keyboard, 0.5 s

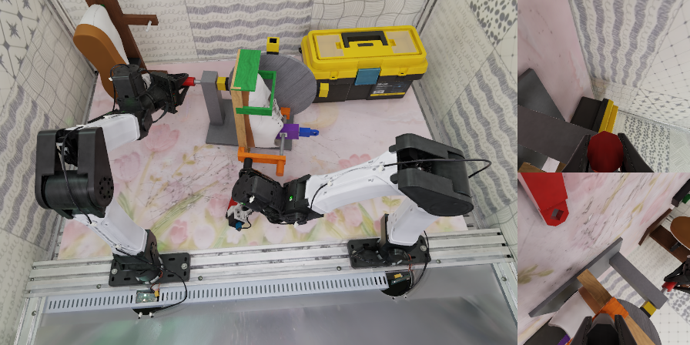R -46 726 389, -40 52 75, -74 -67 8, 23. L -220 647 644, 50 30 81, 3 -95 32, 26. Camera 833, -2 88 48, 100 2 0

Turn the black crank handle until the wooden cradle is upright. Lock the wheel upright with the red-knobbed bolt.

R> x23 L> a2 r1 x26
